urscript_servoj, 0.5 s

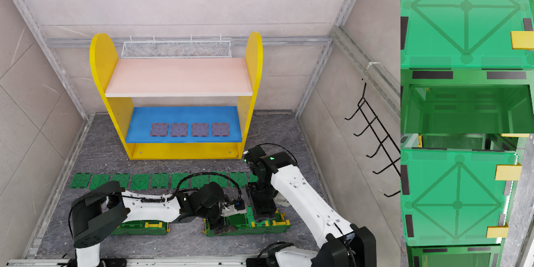R joints 19 73 60 -83 -5 103, 157 -233 151, -11 7 -99, -99 -10 11, 76. L joints -66 112 62 5 16 15, 156 -164 79, 3 -75 -67, -100 -4 0, 81. Camera -123 -52 888, 64 0 -77, -1 -100 -1
servoj([0.3278, 1.2800, 1.0508, -1.4427, -0.0957, 1.7962]) # right
rq_move(48) # right
servoj([-1.1504, 1.9578, 1.0863, 0.0829, 0.2800, 0.2550]) # left
rq_move(34) # left

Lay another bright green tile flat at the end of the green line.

servoj([0.3192, 1.2871, 1.0309, -1.4062, -0.0229, 1.8349]) # right
rq_move(68) # left
